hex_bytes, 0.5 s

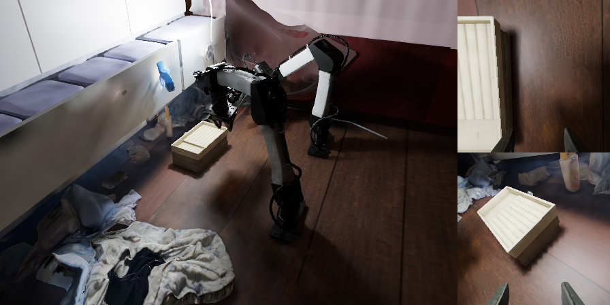R 47 703 1408, -80 39 -46, -30 40 87, 45. L -17 681 1174, 15 96 22, 87 -2 -50, 43. Camera 851, 0 56 83, 100 0 0

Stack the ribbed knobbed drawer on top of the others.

8008008008008008008697738307997F380280A857
